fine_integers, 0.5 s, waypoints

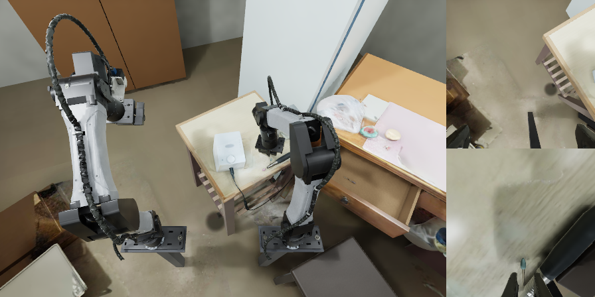R 313 -196 34, -1 -24 -97, -34 -91 23, 16. L 274 283 308, 48 3 -88, 2 -100 -3, 93. Camera -171 6 835, 54 -1 -84, 0 -100 1
31296,-19600,3441,28613,-5029,447,1599,27427,28276,30756,-30131,-144,-7755,9304

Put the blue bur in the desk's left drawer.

30741,-19560,1065,28862,-5121,122,1639,27421,28256,30762,-30137,-132,-7760,9320
